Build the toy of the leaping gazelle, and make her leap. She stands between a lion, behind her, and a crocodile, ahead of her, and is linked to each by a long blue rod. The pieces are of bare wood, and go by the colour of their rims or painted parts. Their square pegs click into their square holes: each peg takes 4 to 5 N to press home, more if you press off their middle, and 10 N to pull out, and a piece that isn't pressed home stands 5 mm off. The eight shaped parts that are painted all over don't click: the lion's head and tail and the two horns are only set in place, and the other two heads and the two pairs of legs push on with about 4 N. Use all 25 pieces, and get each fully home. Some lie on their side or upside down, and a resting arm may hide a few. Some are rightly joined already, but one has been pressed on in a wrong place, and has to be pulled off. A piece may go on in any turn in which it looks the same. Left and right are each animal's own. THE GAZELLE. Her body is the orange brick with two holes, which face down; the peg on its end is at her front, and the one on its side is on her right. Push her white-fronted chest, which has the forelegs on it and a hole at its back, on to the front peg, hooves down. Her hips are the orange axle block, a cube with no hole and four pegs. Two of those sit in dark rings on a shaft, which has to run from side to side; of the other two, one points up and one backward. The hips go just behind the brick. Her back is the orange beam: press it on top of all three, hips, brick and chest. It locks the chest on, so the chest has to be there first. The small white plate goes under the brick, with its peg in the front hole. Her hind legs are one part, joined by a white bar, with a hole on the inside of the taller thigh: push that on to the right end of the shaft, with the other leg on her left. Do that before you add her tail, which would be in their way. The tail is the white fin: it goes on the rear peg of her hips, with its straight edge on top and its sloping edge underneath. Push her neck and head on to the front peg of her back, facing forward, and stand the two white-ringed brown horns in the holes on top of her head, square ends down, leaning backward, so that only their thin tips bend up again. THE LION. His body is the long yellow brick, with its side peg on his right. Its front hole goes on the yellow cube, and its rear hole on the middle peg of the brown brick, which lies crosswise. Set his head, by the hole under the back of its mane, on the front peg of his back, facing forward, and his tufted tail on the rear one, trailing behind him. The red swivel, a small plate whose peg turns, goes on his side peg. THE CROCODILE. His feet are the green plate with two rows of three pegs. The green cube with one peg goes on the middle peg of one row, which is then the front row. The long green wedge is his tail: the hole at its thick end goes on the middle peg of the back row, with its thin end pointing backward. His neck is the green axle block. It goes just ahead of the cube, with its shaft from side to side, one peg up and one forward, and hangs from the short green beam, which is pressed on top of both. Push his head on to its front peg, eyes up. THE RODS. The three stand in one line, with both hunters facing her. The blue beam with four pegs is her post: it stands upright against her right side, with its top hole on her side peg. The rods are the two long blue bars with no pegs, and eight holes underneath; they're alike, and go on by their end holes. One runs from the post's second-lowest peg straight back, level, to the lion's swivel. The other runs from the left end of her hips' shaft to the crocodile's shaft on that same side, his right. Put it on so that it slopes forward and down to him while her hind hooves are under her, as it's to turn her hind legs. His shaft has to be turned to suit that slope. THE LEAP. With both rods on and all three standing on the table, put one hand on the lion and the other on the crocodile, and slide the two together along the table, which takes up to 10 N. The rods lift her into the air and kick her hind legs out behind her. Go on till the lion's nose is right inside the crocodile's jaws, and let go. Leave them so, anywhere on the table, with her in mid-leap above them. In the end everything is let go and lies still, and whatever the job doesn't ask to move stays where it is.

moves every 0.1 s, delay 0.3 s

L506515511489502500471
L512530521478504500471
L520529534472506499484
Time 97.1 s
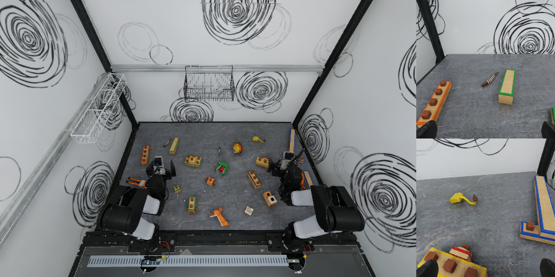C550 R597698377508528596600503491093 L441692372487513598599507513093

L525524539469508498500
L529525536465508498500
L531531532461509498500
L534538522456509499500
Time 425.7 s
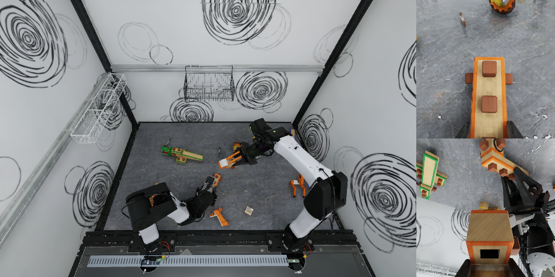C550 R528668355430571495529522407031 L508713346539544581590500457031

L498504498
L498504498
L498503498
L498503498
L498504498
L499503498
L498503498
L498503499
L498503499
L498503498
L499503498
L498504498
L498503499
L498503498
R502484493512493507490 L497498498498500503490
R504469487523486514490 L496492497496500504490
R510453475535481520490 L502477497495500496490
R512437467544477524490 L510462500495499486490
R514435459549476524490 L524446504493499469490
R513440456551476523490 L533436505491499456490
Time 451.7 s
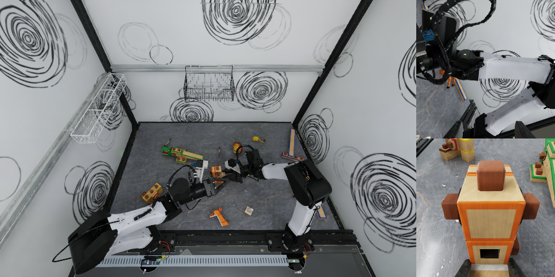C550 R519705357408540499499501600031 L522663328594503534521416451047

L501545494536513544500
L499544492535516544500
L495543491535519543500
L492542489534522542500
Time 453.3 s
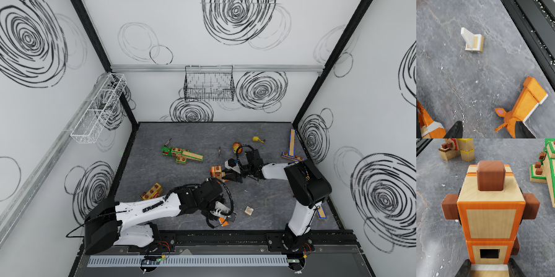C550 R519705357408540499499500600031 L517696310557582509449544426047

L489517495506516513500
L492519497502508510500
L493514498501503508500
L493509499500501506500
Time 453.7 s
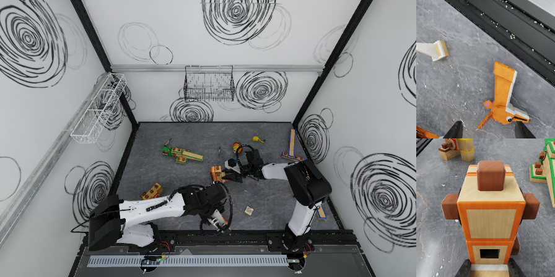C550 R519705357408540499499500600031 L513700306545589505424542451047

L493505500500500504500
L493505501500500504500
L493505500500499504500
L492505500500499504500
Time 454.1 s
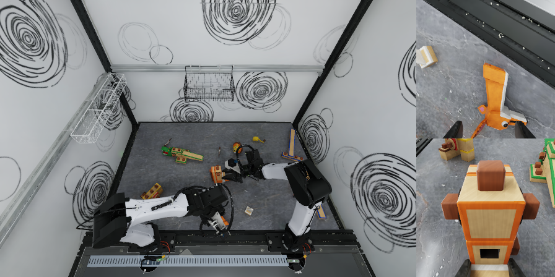C550 R519705357408540499499500600031 L513703306543590504421540453047

L492505500500499504500
L492505500500499504500
L492505500500499505500
L491505500499499505500
L491505500499499505500
L491505499499499505500
L491505499499499505500
L491505499499499505500
L491505499499499505500
L491505499499499505500
L492505499499500504500
L494504500500500503500
L496503500
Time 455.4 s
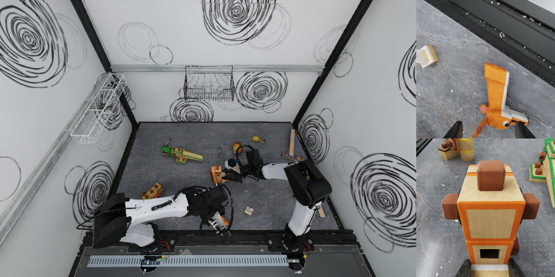C550 R519705357408540499499500600031 L513703306543590505421540454047

L497503500
L497503500
L497503500
L497502500
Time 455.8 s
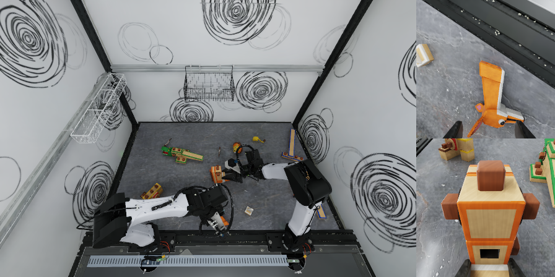C550 R519705357408540499499500600031 L512703306541591505420538454047

L497502500
L497502500
L501509500
L504516501
L507523501
L508524501
L509520501501499499500
L510514502
L509511502
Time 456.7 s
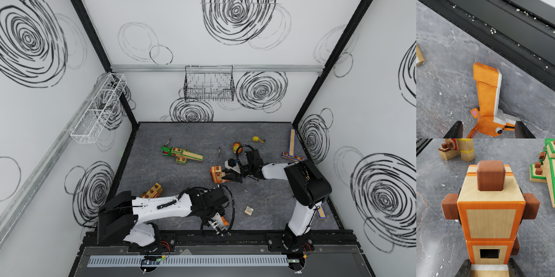C550 R519705357408540499499500600031 L513708306538592504419535453047

L508510502
L506510501
L506510500
L505510500
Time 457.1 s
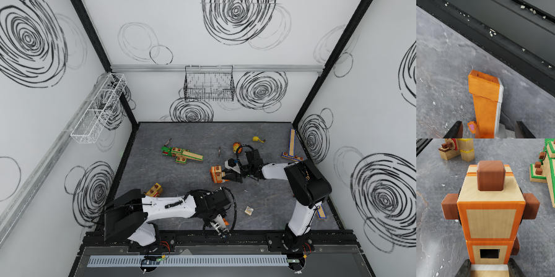C550 R519705357408540499499501600031 L515713307538592505419536454047

L504509499
L502507499
L501505499
L501504499
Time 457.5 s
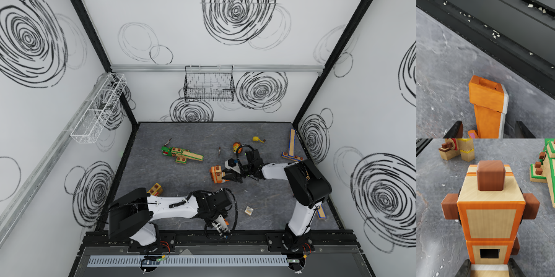C550 R519705357408540499499501600031 L516715307539592505419536454047

L500503499
L500504499
L500504499
L499504499
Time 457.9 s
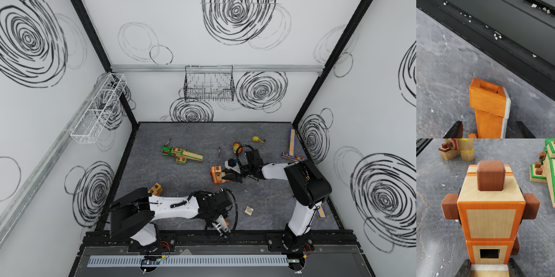C550 R519705357408540499499501600031 L517716307539592505419537454047

L499503499
L499503499
L499503499
L499503499
L499503499
L499503499
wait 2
L501500500500500500466
L501501499500500500466
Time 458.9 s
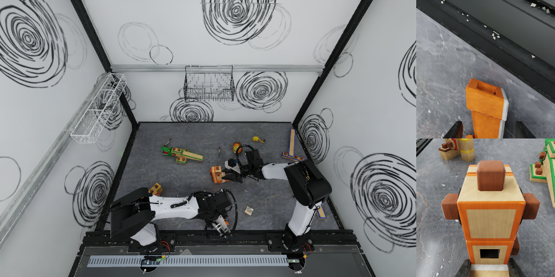C550 R519705357408540499499501600031 L516716307539592505420537453047

L501500499500500500482
L501500499500500500489
L500500500500500500489
L500500500500500500489
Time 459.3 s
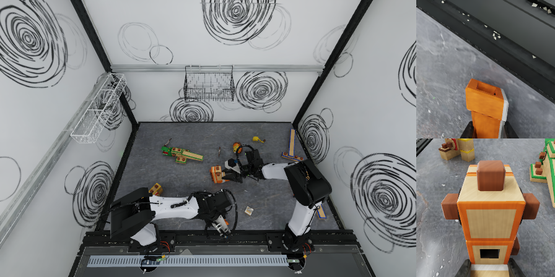C550 R519705357408540499499501600031 L517716307539592505420537453025

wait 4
L497493499499500502490
L493485498499499503490
R500500499498500500490 L497470508501495499490
R501501498497501500490 L504456518504491494490
R506486501490505501490 L511444537509483484490
R512471503484510502490 L512440553513475478490
R518451503479513504490 L503440563514469475490
